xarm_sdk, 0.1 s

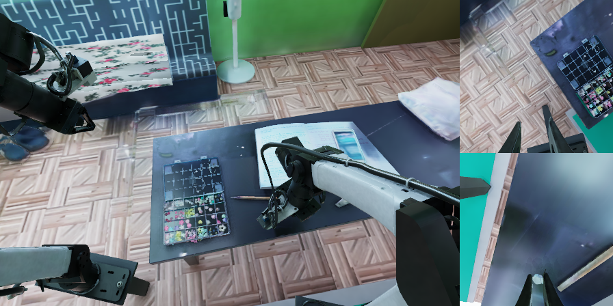R 254 -169 30, -2 -2 -100, 72 69 -3, 9. L 276 334 265, 37 -11 -92, -27 -96 1, 26. Camera -3 -44 674, 54 10 -84, 18 -98 0
right.set_servo_cartesian([253.8, -169.1, 29.5, -178.4, 0.0, 133.9])
right.set_gripper_position(87)
left.set_servo_cartesian([276.2, 334.1, 264.7, 179.5, -23.0, -15.3])
left.set_gripper_position(240)

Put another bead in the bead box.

right.set_servo_cartesian([263.9, -119.0, 62.4, -182.8, 1.1, 126.8])
right.set_gripper_position(0)
left.set_servo_cartesian([276.4, 333.9, 264.7, 179.7, -23.1, -15.3])
left.set_gripper_position(248)
